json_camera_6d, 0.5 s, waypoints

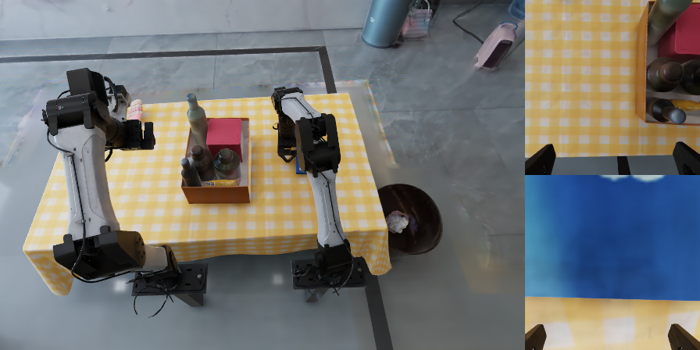R 94 -93 1079, 8 56 83, -6 83 -55, 95. L -326 -83 740, -2 8 100, 100 -5 2, 95. Camera 893, -1 -52 -85
{"right": {"position": [0.094, -0.093, 1.079], "rotation": [0.995, 0.004, -0.101, -0.060, 0.830, -0.555], "gripper": 0.095}, "left": {"position": [-0.326, -0.083, 0.740], "rotation": [-0.053, -0.995, 0.083, 0.998, -0.051, 0.020], "gripper": 0.095}}

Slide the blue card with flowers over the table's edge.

{"right": {"position": [0.112, -0.087, 1.087], "rotation": [0.995, 0.002, -0.101, -0.058, 0.829, -0.556], "gripper": 0.095}, "left": {"position": [-0.326, -0.083, 0.740], "rotation": [-0.053, -0.995, 0.083, 0.998, -0.051, 0.020], "gripper": 0.095}}
